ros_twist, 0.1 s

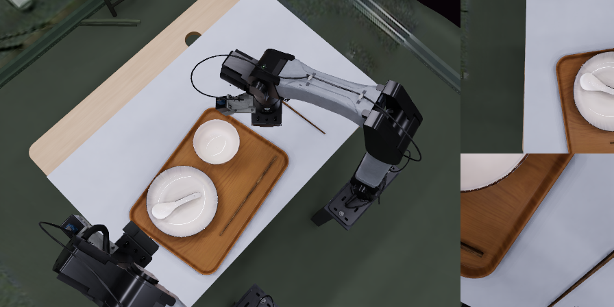R 290 -171 123, -4 -3 -100, 68 -74 0, 42. L 273 275 315, 45 0 -89, 1 -100 1, 92. Camera 92 154 1175, 18 -18 -97, -72 -70 0

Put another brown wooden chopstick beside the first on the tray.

right_twist: {linear: {x: 0.123, y: -0.213, z: -0.047}, angular: {x: 0.00, y: 0.13, z: -1.42}}
right_gripper: {position: 0.042}
left_twist: {linear: {x: 0.000, y: 0.000, z: 0.000}, angular: {x: 0.00, y: 0.00, z: 0.00}}
left_gripper: {position: 0.092}
